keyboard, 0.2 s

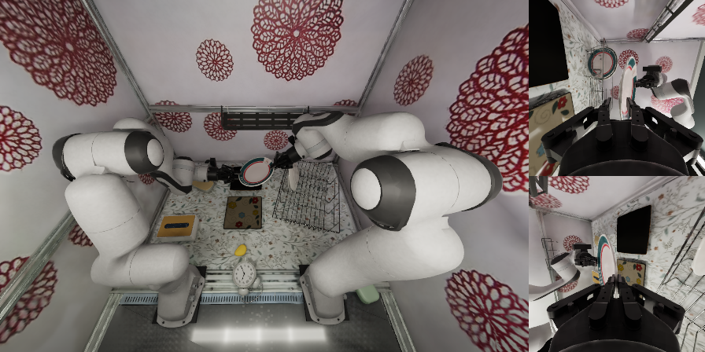R 50 629 586, -73 68 0, 68 73 0, 5. L -138 692 584, 100 7 0, 7 -100 0, 31. Camera 896, 0 77 64, 100 0 0

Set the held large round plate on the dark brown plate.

R> x5 L> d7 x31
